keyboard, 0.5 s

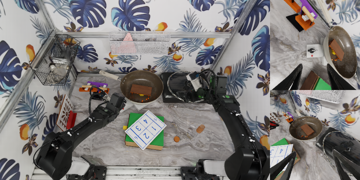R 283 619 503, -56 50 66, 77 0 64, 93. L -111 742 478, -1 68 73, 73 -49 47, 60. Camera 902, 1 78 62, 100 -1 0

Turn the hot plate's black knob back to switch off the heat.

L> f2
